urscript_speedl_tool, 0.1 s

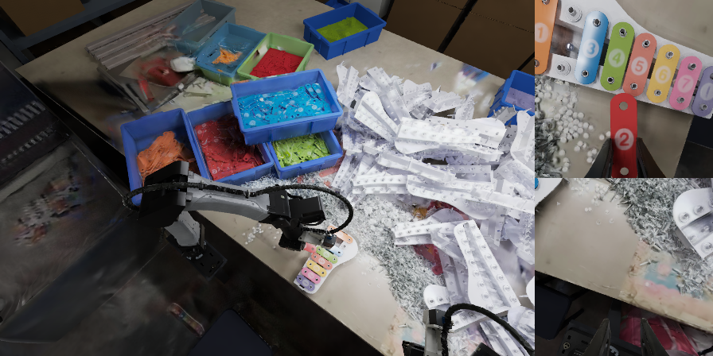R 329 677 -53, 10 92 38, 96 0 -27, 29. L 105 754 205, 35 92 -16, -35 -3 -94, 23. Camera 823, 0 87 50, 100 0 0

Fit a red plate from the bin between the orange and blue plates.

speedl(in_tool([0.000, 0.000, 0.000, 0.00, 0.00, 0.00]), a=5) # right
rq_move(178) # right
speedl(in_tool([0.131, -0.137, 0.077, -0.23, 0.10, 0.33]), a=5) # left
rq_move(206) # left
